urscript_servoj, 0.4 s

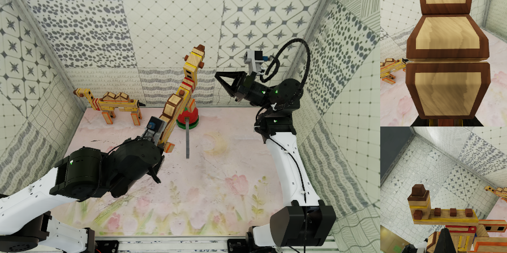R joints 1 82 86 28 -63 87, 359 -153 525, 39 89 23, 56 -3 -83, 0. L joints -75 84 110 -69 -48 -20, 212 28 402, 83 -28 -48, -42 -88 -21, 31. Camera -107 -68 869, 63 0 -77, -1 -100 0
servoj([0.0091, 1.4269, 1.5084, 0.4918, -1.0990, 1.5238]) # right
rq_move(255) # right
servoj([-1.3048, 1.4684, 1.9235, -1.2112, -0.8313, -0.3567]) # left
rq_move(168) # left

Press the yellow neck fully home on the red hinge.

servoj([-0.0262, 1.3815, 1.4138, 0.5935, -1.1361, 1.5853]) # right
rq_move(255) # left
